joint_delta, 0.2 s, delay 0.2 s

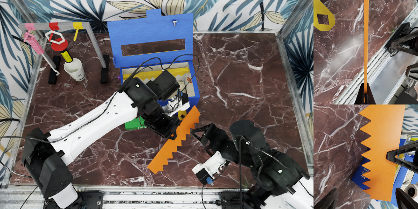R joints 36 42 35 -37 -14 -103, 176 -125 176, 41 61 -67, 39 55 74, 90. L joints -48 105 93 -66 31 -12, 193 -37 176, -29 -46 -84, -55 -64 54, 3. Camera 3 1 867, 40 2 -92, 0 -100 -2

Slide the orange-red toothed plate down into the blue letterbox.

R477426386523489490501 L482548735333169680497
